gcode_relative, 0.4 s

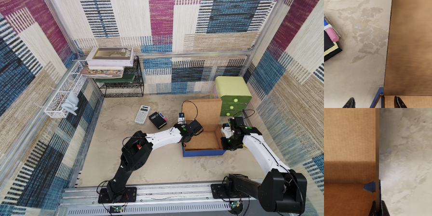R 214 -322 92, 16 1 -99, 1 -100 -1, 5. L 345 -67 89, 67 2 -74, 2 -100 -1, 44. Camera -109 46 883, 63 0 -78, -3 -100 -3

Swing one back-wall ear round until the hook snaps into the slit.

T1 G91 G1 X0.0 Y0.0 Z0.0 A0.0 B0.0 C0.0 S0.0
T2 G91 G1 X0.6 Y-0.8 Z0.7 A-0.3 B-0.3 C0.1 S35.2
